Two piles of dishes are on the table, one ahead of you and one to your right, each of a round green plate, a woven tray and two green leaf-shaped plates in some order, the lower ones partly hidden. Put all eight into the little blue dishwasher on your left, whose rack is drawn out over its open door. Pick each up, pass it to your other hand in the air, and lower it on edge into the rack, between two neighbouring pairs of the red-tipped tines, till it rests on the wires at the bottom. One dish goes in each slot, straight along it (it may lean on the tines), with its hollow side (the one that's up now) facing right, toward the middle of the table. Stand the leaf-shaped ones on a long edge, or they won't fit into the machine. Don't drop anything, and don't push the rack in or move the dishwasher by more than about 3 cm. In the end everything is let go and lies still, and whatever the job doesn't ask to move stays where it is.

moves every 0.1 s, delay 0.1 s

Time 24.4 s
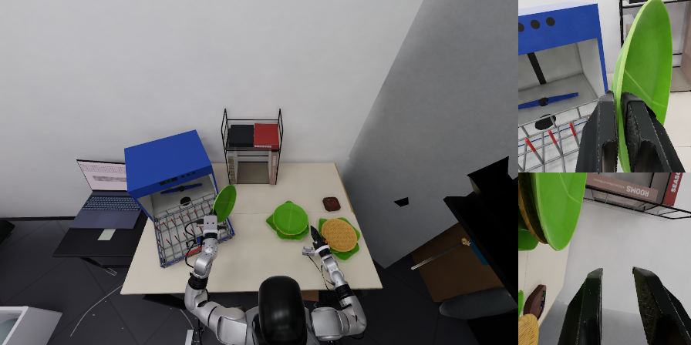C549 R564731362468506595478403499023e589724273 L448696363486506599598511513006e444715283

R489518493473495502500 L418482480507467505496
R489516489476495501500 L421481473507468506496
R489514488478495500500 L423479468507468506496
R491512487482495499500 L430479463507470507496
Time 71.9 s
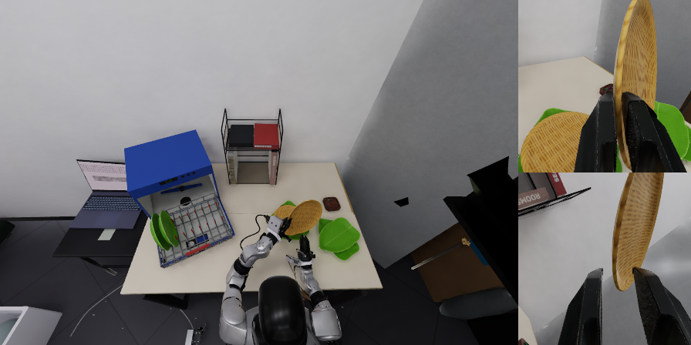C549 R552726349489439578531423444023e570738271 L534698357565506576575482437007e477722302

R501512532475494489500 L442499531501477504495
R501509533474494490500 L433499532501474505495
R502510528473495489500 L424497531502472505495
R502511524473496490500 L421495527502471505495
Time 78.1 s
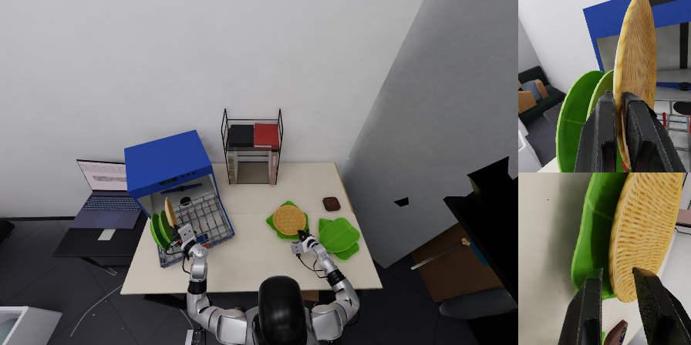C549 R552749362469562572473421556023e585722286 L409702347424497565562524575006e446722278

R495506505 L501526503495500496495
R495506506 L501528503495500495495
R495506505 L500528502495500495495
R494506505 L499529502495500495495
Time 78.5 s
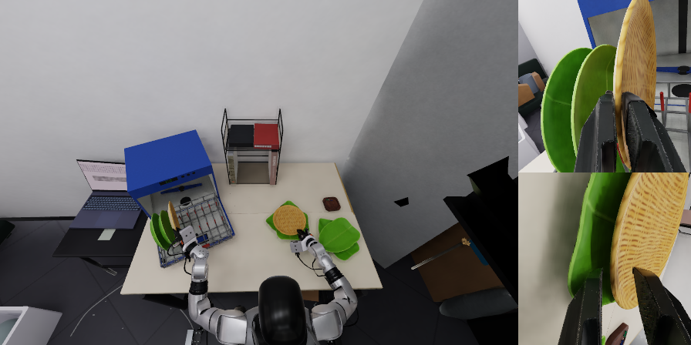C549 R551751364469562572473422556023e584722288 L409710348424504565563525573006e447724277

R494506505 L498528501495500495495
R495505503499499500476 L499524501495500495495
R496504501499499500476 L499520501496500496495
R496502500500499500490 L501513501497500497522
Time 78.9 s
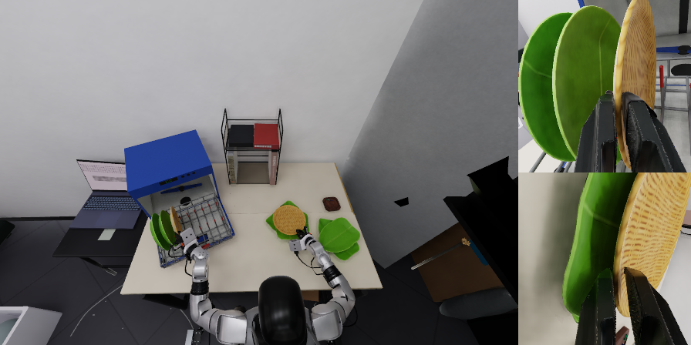C549 R551751366469562572473421556009e582722290 L409718348424510564564525572006e448726276

R497504498499499499492 L501512500497500497522
R497504498499499499492 L503510500497501498516
R497504498499499499492 L503507500
R497496499 L507505497499501498500
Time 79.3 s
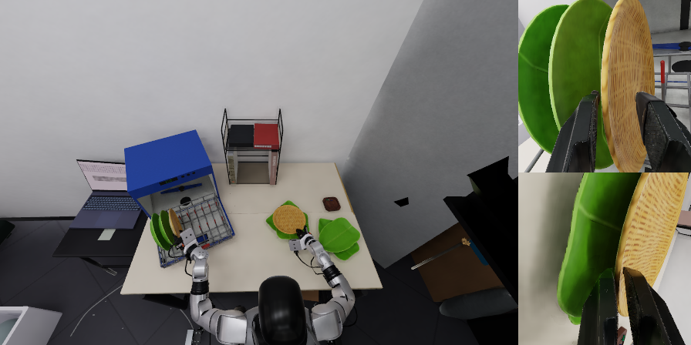C549 R550751367469561573473421555008e582722290 L408720348424512564564525572027e448726276

R497488499500499500492 L512502494499500497500
R495474500503499502492 L519498487499500496500
R494464501507499504492 L524495481498500496500
R486465507514498509494 L540496483499506494500
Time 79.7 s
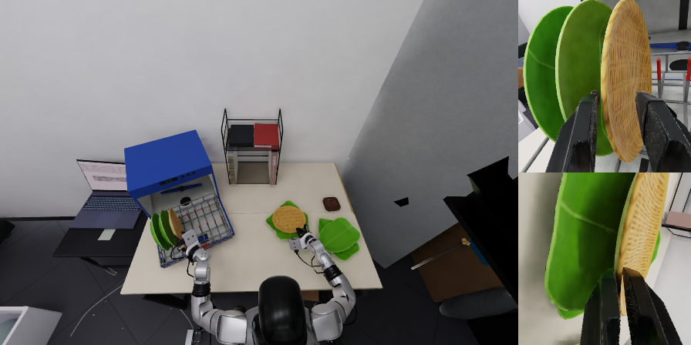C549 R550746366468560573473420554006e583722290 L412718345423513563564524573027e450727276

R477466513521497513494 L554498489500512491500
R472473513525497516494 L566503504501519487500
R473476512526497516494 L571505517502523484500
R476478507527498517494 L575505523502526483500
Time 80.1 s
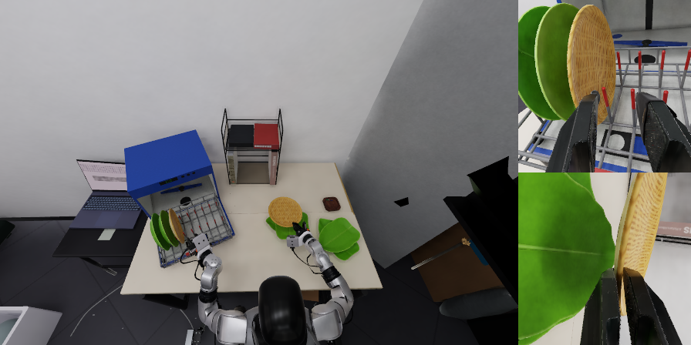C549 R543737370459537583487407534006e581724289 L430716344435518573576513564027e455731277

R477477504527498517494 L578505523502528483500
R478477497527498517494 L580500519502530484500
R479476493526498517494 L582496515502530485500
R480478487525498518494 L583491509503530487500
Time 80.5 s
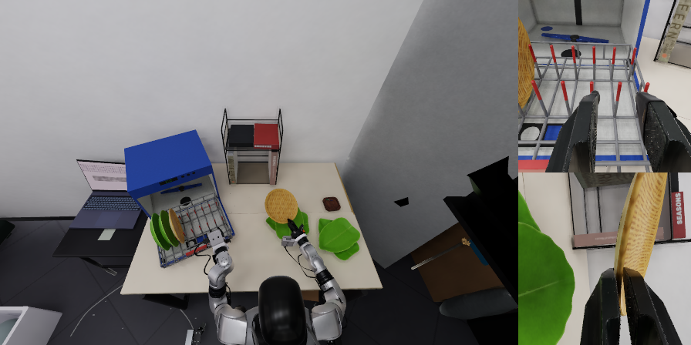C549 R536729371454500589509400504006e575730287 L454715352464523590592492539027e463733284

R480479483525498518494 L583488504503531488500
R484481481522498516494 L582484497504531489500
R485484479520498514494 L582481492504532490500
R488487480516498512494 L575481487504530492500e512495511
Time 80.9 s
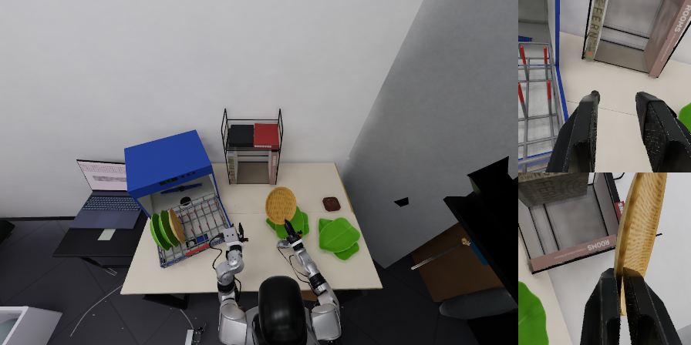C549 R532723366458466584530407478006e570734285 L479708355497519598597476508027e471733290

R488489481514498511494 L569481484504528493500e509494509
R490491485510497508494 L558484482503524494500
R490494487508497506494 L550486482503521495500
R491497491504497503494 L538491485502516497500
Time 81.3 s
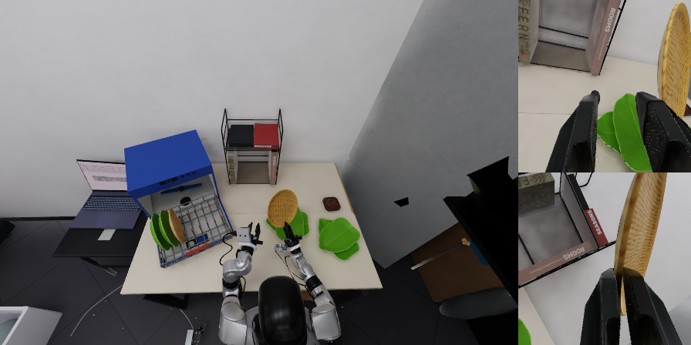C549 R531719362464449578541416465006e567736284 L499701351525512596593469480027e474731293

R491499494502497502494 L531493487501513498500
R491498495501497501494 L522497491500510499500
R491498496501497501494 L515500493499507500500
R491498496 L511502495499505500500
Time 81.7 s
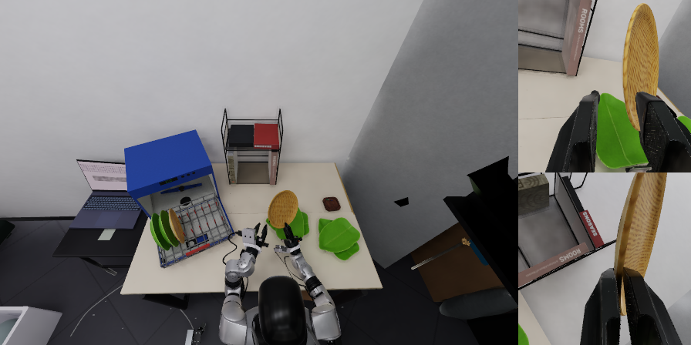C549 R531719361465447577542417463006e567736284 L506698349534509594590467470027e476730295

R491498496 L510502496499505500500
R491498496 L510502496499504500500
R491498496 L510503497499504500500
R491498496 L509503497499504501500
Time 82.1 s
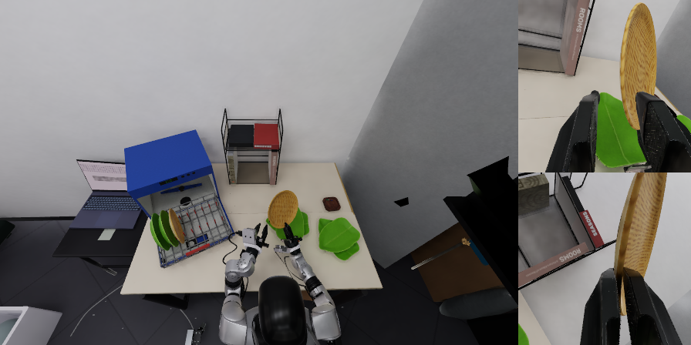C549 R531719361464448577542417463006e567736284 L506698348535509593589467470027e476730295

R493498496 L510503496499504501500
R495498497 L510503496499504501500
R497498498 L509503497499504501500
R498499499 L509502497499504500500
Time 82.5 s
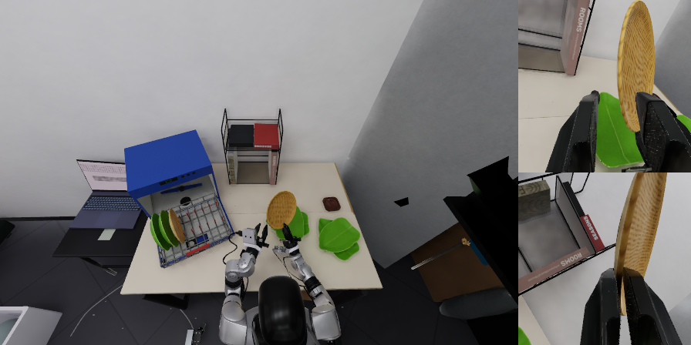C549 R529719360463447576543418464006e566736284 L506698348535509593589467470027e476730295

R498499499 L509502497499504500500
L509502497499504500500
L509502497499504500500
L509502497499504500500
L509502497499504500500
L509502497499504500500
L508502497499503501500
L506502498
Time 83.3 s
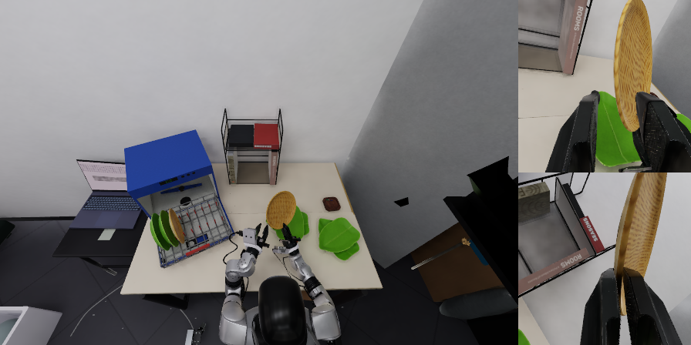C549 R529719360463447576544418464006e566736284 L507698348536509593589466468027e476730295

L503502499
L502501499
hold
L502499505
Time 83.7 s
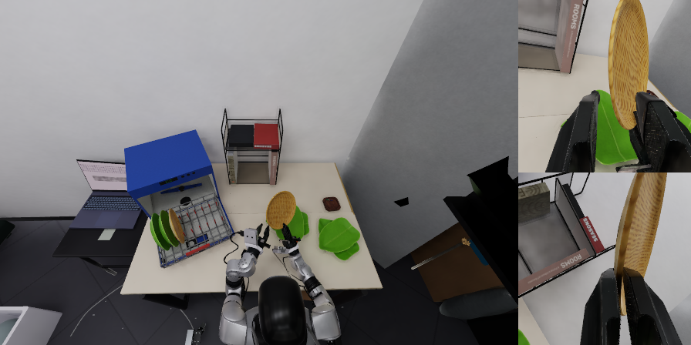C549 R529718360463447576544418464006e566736284 L508699348537510592589467468027e477730295

L502497511500500502500
L503497519
L503498524499498503500
L505501523
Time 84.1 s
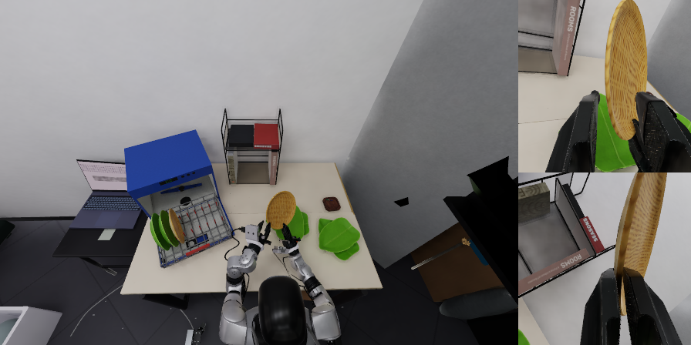C549 R529718360463447576544418464006e566736284 L509697352539510592588468466027e477728297

L506503521
L504504517
L503501513
L501499508501499500473
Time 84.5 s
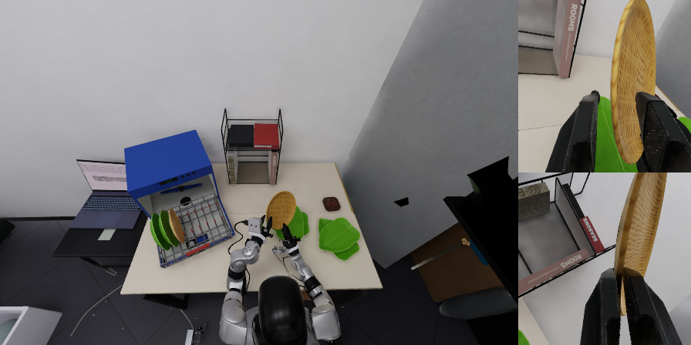C549 R529718360463447576544418464006e566736284 L511698358538512592589468467027e478726299

L500499504501499500473
L499499502501499501487
L499499501501499501495
L499500501501499501495
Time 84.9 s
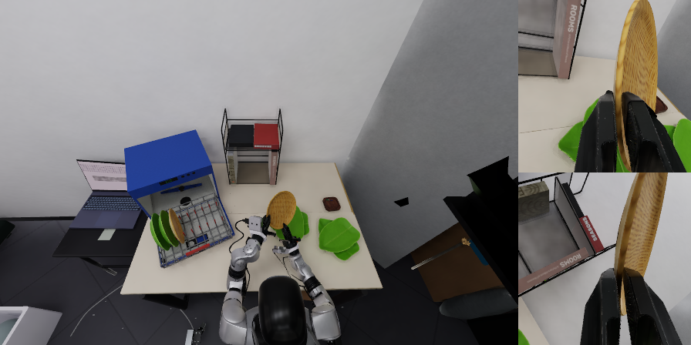C549 R529718360463446576544418463006e566736284 L512698360538511592589468467006e478725299

L499499501501499500495
R499500500500500500518
R499500500500500500518
R502505495500500500513
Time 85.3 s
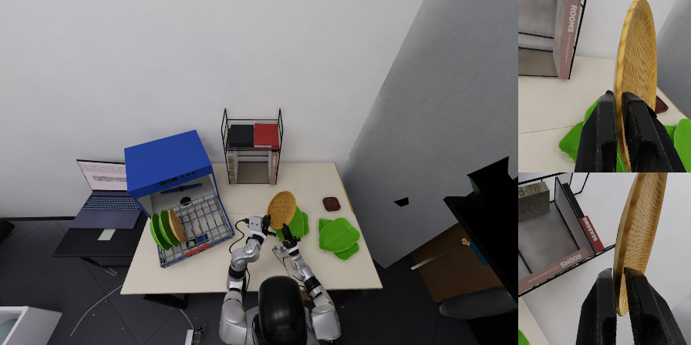C549 R529718360463446576544418463015e566736283 L512698360538511592589469467006e478725299

R506511490 L499499501
R511519480 L491499504501496502495
R514523474 L483500507500494503495
R530511481495506496500 L470501512500488506495
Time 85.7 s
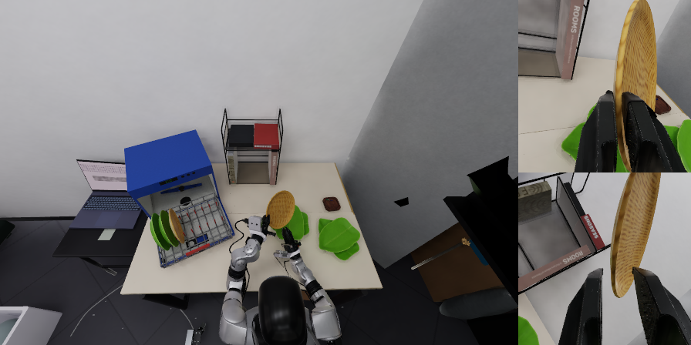C549 R531723355464447576544418464022e568737279 L510699360536512593590470469006e477725299

R545497491490510493500 L460501515500484507495
R554487498485513492500 L446498517501479509495
R555485501482513492500 L436497518501476510495
R555502499478512490500 L428493514501473511495
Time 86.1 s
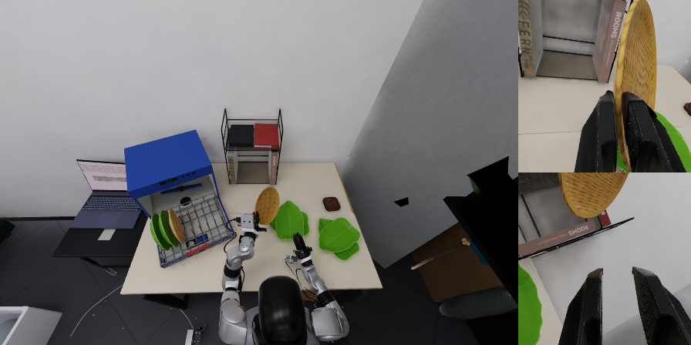C549 R545724351467461586532410472022e577734269 L495700365515515598597479488006e472724300

R557519498476511489500 L426491511501472511495
R559532494474511488500 L424488504502472511495
R560535490474512488500 L423487500502472510495
R561533485474512488500 L424487493502472510495
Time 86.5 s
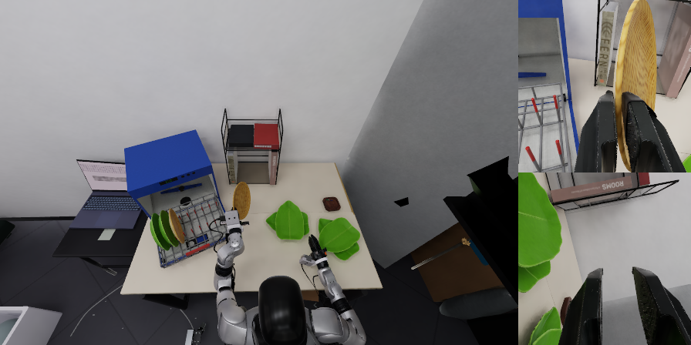C549 R564731350474493596515401497022e587727261 L470697368481514597598493520006e465721299

R562529482475511488500 L424488489502471509495
R560523479475510488500 L425489483502471510495
R558520477475510488500 L426491479503471510495
R552513478478509489500 L434492476504473511495
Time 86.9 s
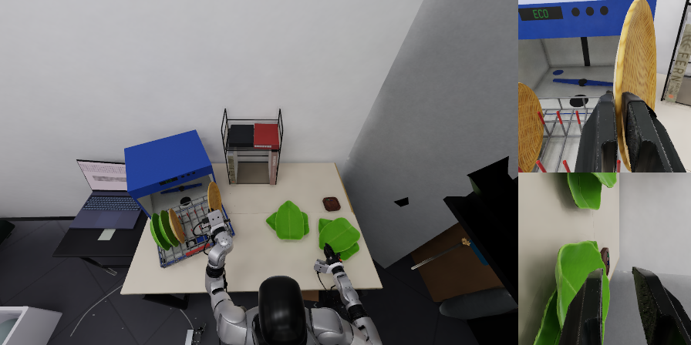C549 R583743343485527595500404527022e593717255 L445695363450509586586505550006e458718296

R546509479480508490500 L441493475504475511495
R538504483483507492500 L454491477504480511495
R532502485486506493500 L462490479504484511495
R526499489490505494500 L473490483504488509495
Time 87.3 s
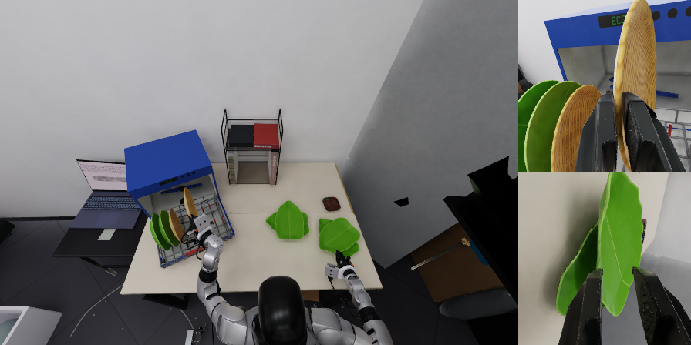C549 R595747336495550586491414550022e596708253 L427694355428500570569514571006e452719291

R522499491492504495500 L480490486504491507495
R517498496496503496500 L488491491503494504495
R513498498498503498500 L492493494502496503495
R512498499499503498500 L495494496502498502495
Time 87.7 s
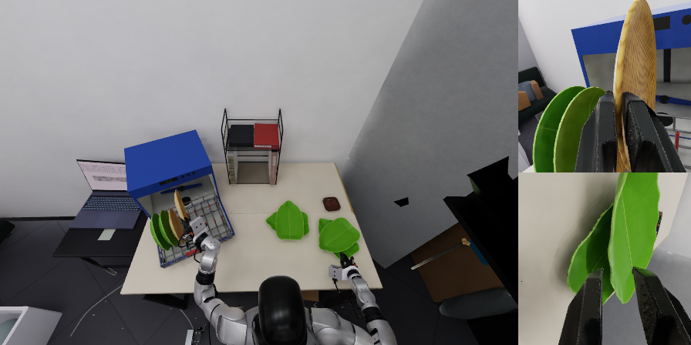C549 R599747334498557582489418557022e597704252 L421693352423494564562517576006e450720288

R511497499499503498500 L495494496502498502495
R511497499500503498500 L495494496
R511497499500503498500 L496493496501498501495
R510497499500503498500 L496494496
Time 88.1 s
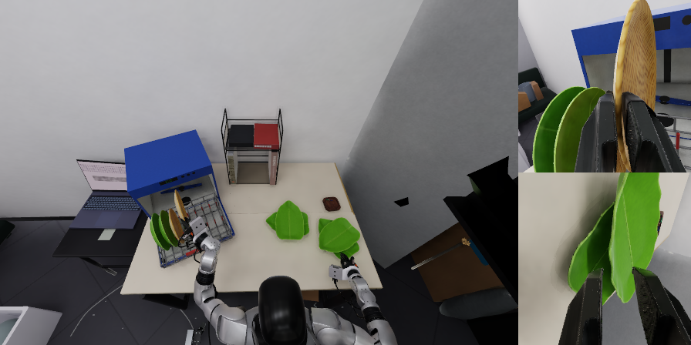C549 R599747334498558582489419557022e597704252 L421693352423494564562517576006e450720288

R510497499500503498500 L495494496
R510497500500503498500 L495494496502498501495
R510498499500503498500 L496494496502498501495
R510498499500503498500 L496494496502498501495
